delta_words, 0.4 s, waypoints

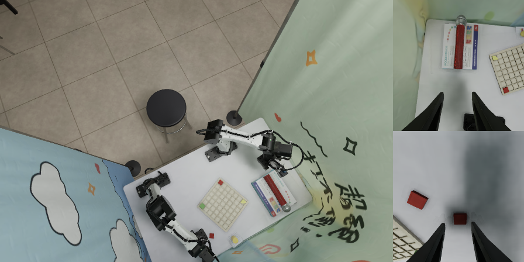R 8 1329 -261, 3 100 -2, -86 1 -51, 45. L 379 1160 112, 25 88 -41, -85 -1 -53, 50. Camera 1358, 0 97 25, 100 0 0

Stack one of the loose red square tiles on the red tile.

R left 5 down 4 near 3 tipaway 1 ccw 1 open 1 L right 0 tipaway 0 close 1
